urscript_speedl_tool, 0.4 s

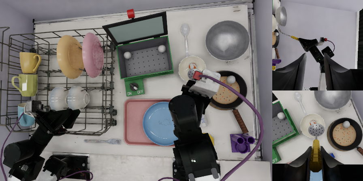R 75 604 55, 27 58 77, 94 1 -33, 16. L -318 537 -21, 60 -2 80, -12 -99 7, 33. Camera 876, -19 98 8, 98 19 0

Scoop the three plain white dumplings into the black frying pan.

speedl(in_tool([0.022, -0.119, -0.007, 0.21, 0.12, -0.19]), a=5) # right
rq_move(255) # right
speedl(in_tool([0.000, 0.000, 0.000, 0.00, 0.00, 0.00]), a=5) # left
rq_move(161) # left
